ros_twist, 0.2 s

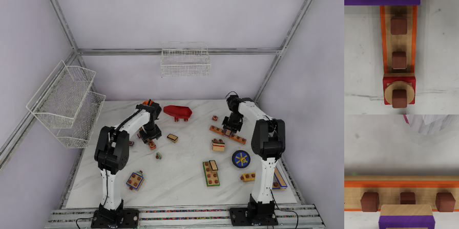R 428 -285 57, 1 0 -100, -49 -87 -1, 31. L 363 164 77, 0 0 -100, 50 -87 0, 55. Camera -127 62 878, 65 -1 -76, -2 -100 0

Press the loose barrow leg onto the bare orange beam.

right_twist: {linear: {x: -0.005, y: 0.001, z: -0.033}, angular: {x: 0.02, y: 0.01, z: -0.03}}
right_gripper: {position: 0.000}
left_twist: {linear: {x: 0.000, y: 0.000, z: 0.000}, angular: {x: 0.00, y: 0.00, z: 0.00}}
left_gripper: {position: 0.055}
